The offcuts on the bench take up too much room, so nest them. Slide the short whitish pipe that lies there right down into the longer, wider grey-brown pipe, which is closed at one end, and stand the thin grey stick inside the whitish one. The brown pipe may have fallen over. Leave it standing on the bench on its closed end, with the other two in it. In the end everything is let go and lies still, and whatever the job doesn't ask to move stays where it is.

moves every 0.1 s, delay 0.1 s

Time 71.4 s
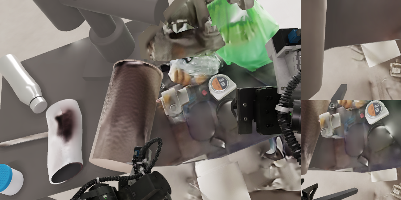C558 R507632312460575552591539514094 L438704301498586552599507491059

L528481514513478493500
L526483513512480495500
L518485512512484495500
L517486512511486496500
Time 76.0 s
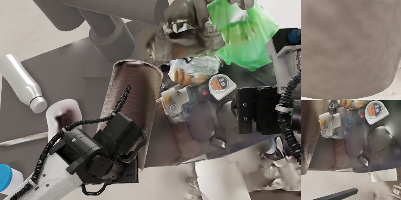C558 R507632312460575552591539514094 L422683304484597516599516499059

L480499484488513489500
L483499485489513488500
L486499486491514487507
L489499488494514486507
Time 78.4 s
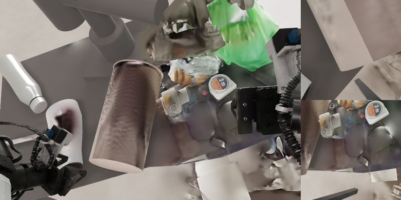C558 R507632312460575552591539514094 L394679310538583541579494438071

L509495509516511494500
L510494507512507495500
L510495505509504494500
L509496504507503494500
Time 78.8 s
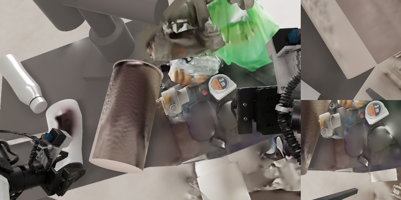C558 R507632312460575552591539514094 L394679311541580544573499432071

L509496503507502494500
L508496503506501495500
L506495503505501496500
L504495503504500497500
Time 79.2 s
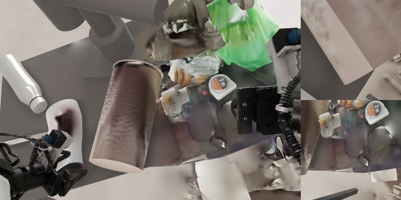C558 R507632312460575552591539514094 L396679312545576546572499431071

L502496502
L501498500
hold
hold
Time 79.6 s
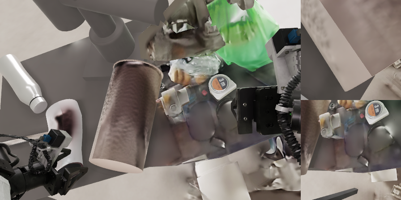C558 R507632312460575552591539514094 L396678312547574548572500431071

hold
hold
L504511503
L509520507
L512528511
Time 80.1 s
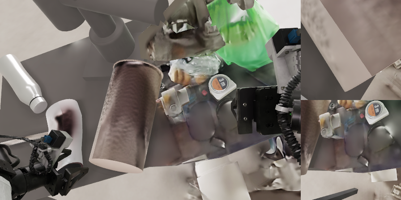C558 R507632312460575552591539514094 L397681312547574548572499431071

L511528515
L504526516500497502500
L500524515501496503500
L496523512501496504500
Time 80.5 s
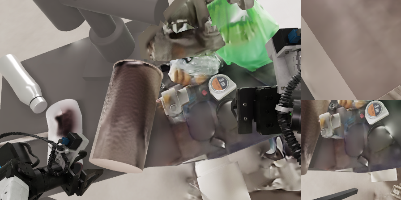C558 R507632312460575552591539514094 L402690314549574546571496430071

L494523509500497504500
L493523508500497504500
L494524507500498503500
L495518505499499503500
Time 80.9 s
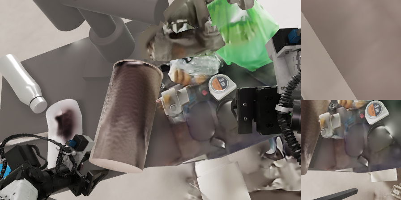C558 R507632312460575552591539514094 L402697315548574548573498431071

L495510505499499503500
L499504508500499503500
L504504509499499503500
L509504508499497503500
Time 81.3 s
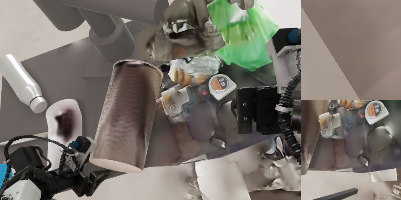C558 R507632312460575552591539514094 L403699316548573548572498431071

L510503507499495503500
L511501503499492502500
L513501500498490500500
L515500499498489499500
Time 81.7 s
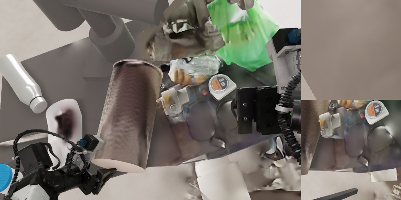C558 R507632312460575552591539514094 L407699316543575550575501434071

L514500499499490499500
L511500500499490499500
L506499502499492499500
L505499502499493499500
